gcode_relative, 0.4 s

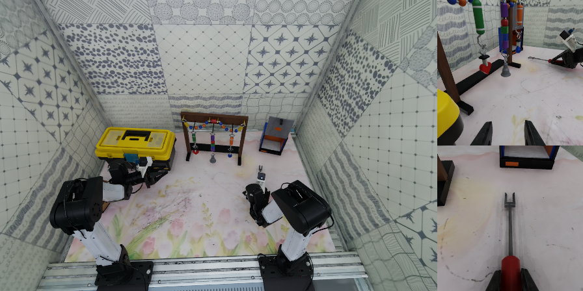R 341 -260 30, 84 -27 -47, -28 -96 5, 18. L 378 192 139, 39 -92 -9, -92 -39 1, 31. Camera -97 -28 876, 64 -4 -77, -4 -100 2

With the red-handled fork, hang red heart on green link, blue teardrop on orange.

T1 G91 G1 X1.2 Y-0.8 Z-11.6 A-0.1 B-0.1 C-0.1 S3.2
T2 G91 G1 X0.0 Y0.0 Z0.0 A0.0 B0.0 C0.0 S31.5
